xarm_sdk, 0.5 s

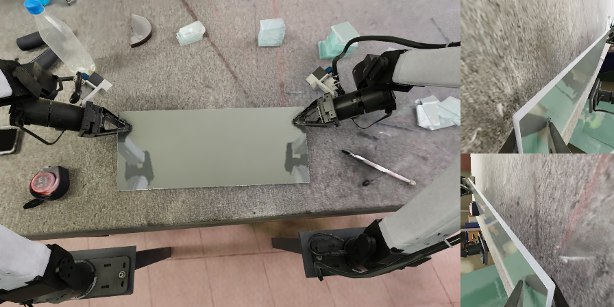R 323 -220 46, 3 82 -58, 21 -57 -79, 22. L 331 228 45, 4 -79 -61, -23 -60 77, 23. Camera 57 -6 541, 36 -5 -93, -8 -100 3
right.set_servo_cartesian([323.1, -220.2, 46.2, -126.1, -11.0, 5.7])
right.set_gripper_position(206)
left.set_servo_cartesian([331.1, 228.5, 45.3, 128.4, -12.0, -6.4])
left.set_gripper_position(217)

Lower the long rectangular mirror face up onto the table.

right.set_servo_cartesian([313.1, -222.1, 17.4, -130.0, -5.3, 5.3])
right.set_gripper_position(183)
left.set_servo_cartesian([315.8, 226.1, 15.3, 130.0, -4.7, -5.1])
left.set_gripper_position(184)
